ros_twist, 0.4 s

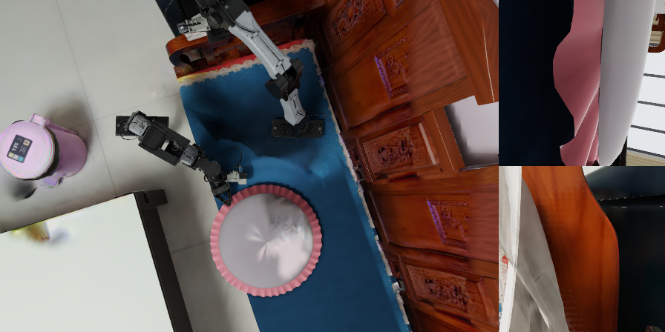R 293 10 283, 27 29 -92, 89 29 35, 74. L -298 -44 29, -84 -46 -28, -24 -15 96, 6. Camera -205 -127 1319, 4 0 -100, 2 -100 0

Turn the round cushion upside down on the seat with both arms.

right_twist: {linear: {x: 0.002, y: -0.007, z: 0.029}, angular: {x: 0.13, y: -0.06, z: 0.07}}
right_gripper: {position: 0.074}
left_twist: {linear: {x: 0.000, y: -0.003, z: -0.005}, angular: {x: 0.00, y: 0.00, z: 0.00}}
left_gripper: {position: 0.000}
